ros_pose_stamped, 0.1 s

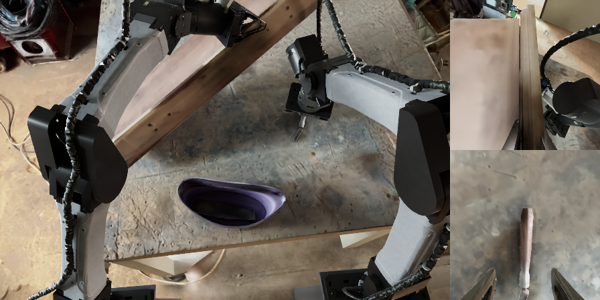R 421 -206 44, 34 -14 -93, -35 -94 1, 58. L 499 -80 254, 24 -89 -39, -90 -36 26, 18. Camera 5 7 705, 43 0 -90, -7 -100 -3
right_pose: {position: {x: 0.4210, y: -0.2064, z: 0.0443}, orientation: {x: 0.966, y: -0.176, z: 0.183, w: 0.037}}
right_gripper: {position: 0.0583}
left_pose: {position: {x: 0.4986, y: -0.0802, z: 0.2538}, orientation: {x: 0.728, y: -0.408, z: 0.386, w: 0.393}}
left_gripper: {position: 0.0182}

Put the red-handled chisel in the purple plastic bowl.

right_pose: {position: {x: 0.4286, y: -0.2094, z: 0.0270}, orientation: {x: 0.960, y: -0.211, z: 0.180, w: 0.045}}
right_gripper: {position: 0.0588}
left_pose: {position: {x: 0.5022, y: -0.0820, z: 0.2836}, orientation: {x: 0.698, y: -0.419, z: 0.432, w: 0.388}}
left_gripper: {position: 0.0000}
